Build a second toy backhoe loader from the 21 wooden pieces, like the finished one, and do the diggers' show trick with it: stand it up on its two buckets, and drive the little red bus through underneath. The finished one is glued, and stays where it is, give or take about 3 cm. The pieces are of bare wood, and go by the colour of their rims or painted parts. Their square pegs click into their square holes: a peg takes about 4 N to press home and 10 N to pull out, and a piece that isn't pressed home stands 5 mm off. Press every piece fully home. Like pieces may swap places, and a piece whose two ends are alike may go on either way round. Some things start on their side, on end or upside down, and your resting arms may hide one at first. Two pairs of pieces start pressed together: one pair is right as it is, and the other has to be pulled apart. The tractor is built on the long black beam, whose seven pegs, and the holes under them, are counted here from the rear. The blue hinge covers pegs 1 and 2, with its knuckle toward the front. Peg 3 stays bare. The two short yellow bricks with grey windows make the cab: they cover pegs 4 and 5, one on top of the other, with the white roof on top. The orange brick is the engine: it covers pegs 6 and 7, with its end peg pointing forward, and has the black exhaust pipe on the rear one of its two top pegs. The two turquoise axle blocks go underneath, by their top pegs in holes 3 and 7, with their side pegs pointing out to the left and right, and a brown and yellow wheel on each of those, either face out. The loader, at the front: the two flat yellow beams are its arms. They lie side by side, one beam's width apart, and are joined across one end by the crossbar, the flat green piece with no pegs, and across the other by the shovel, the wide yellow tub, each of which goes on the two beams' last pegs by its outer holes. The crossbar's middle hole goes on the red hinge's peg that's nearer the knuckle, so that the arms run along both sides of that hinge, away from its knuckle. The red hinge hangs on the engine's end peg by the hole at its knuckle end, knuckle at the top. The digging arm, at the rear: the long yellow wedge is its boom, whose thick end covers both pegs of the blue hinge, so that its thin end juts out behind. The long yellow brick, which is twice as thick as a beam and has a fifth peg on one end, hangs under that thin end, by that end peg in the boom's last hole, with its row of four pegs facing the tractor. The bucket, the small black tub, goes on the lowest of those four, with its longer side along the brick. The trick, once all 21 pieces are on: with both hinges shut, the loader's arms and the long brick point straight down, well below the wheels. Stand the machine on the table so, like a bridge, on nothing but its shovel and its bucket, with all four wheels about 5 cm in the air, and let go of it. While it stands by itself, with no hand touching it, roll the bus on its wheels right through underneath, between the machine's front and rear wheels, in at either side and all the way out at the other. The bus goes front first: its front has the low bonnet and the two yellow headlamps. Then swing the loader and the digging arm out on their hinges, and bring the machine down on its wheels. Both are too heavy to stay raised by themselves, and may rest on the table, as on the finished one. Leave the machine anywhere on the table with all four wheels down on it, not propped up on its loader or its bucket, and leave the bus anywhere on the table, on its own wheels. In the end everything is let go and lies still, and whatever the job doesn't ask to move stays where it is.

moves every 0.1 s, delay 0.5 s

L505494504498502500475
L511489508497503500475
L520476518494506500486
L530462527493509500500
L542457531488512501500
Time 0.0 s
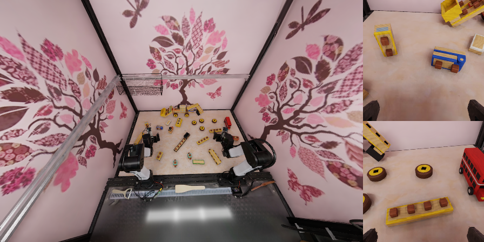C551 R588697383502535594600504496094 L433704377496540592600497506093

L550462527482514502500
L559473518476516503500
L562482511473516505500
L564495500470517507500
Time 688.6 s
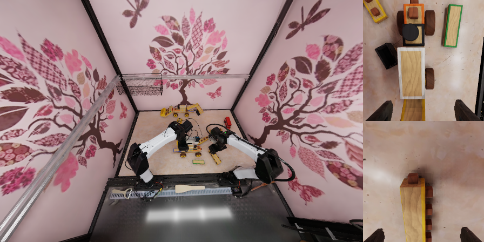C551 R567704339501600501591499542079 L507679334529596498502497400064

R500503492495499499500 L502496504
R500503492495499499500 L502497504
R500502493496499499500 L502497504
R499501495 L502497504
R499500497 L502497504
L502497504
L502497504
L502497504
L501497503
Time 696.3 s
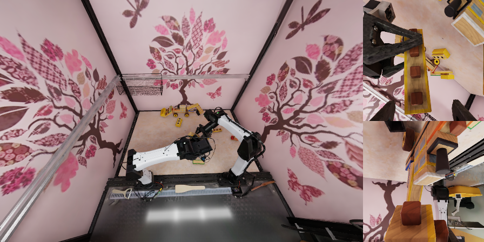C551 R527672347428561467543501410043 L517649333511565576425555463058

R497495501498501505490 L494497505505496500500
R497493501498501505490 L494497504505496500500
R497493501498501505490 L494497504505496500500
R497493500498501505490 L494497504505496500500
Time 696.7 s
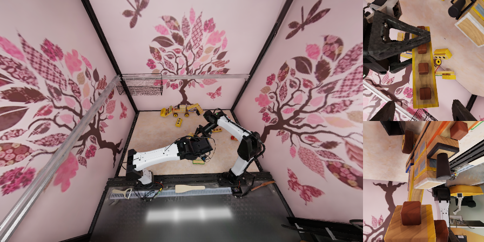C551 R527674347428560467542500409043 L518649333511564576425556464058

R498493500498501505490 L494497504505496500500
R498493500498500504490 L494497504505496500500
R498492500498500504490 L494497504504497500500
R498491500498500505490 L496497503503498499500
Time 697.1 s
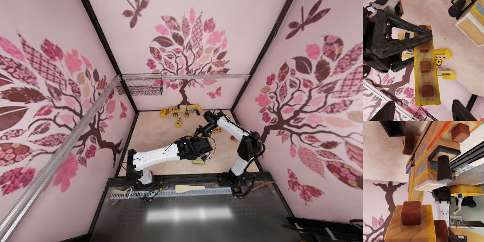C551 R527675347427560467542500409043 L518649333512564576425556464058

R498491500498501505490 L497497502
R498491500499501505490 L498496500
R497491500499500504490 L498496500
R497491500499500504490 L498495500
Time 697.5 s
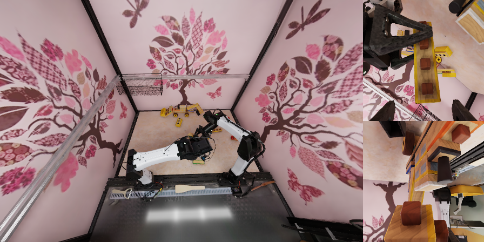C551 R527675347427560467541500409043 L517649334509562578425556464058

R498490500499500504490 L498495500
R498491499498500504490 L498495500
R498491499498500504490 L498495500
R498491499498500504490 L498495500
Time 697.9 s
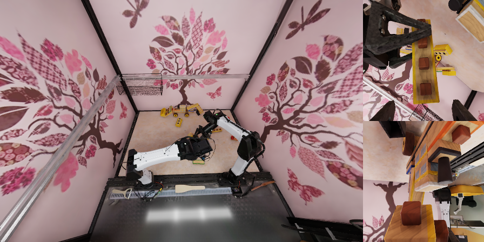C551 R527676347427560467541500409043 L517649334508561579425556465058

R498491499498500504490 L498496500
R498490500499500504490 L498496500
R498491500499500504490 L499498500
R498492501500500504490
R498493501500500503490
R498493501
R498494502
R498494502
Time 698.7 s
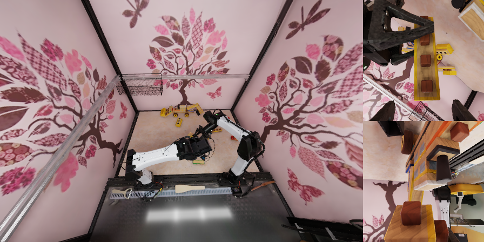C551 R527675347427559466541499409043 L516648334509560579426558465058

R498494502
R498494501
R498493501
R499494501
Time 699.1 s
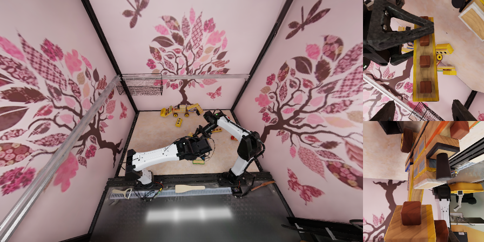C551 R526675346426558466541498409043 L516648334509560579426558465058

R499494501
R499495501
R499495502
R499495502
R499495501
R499496501
R499496501
R499496501
R499496501
R499496501
R499496501
R500496501
R500498501
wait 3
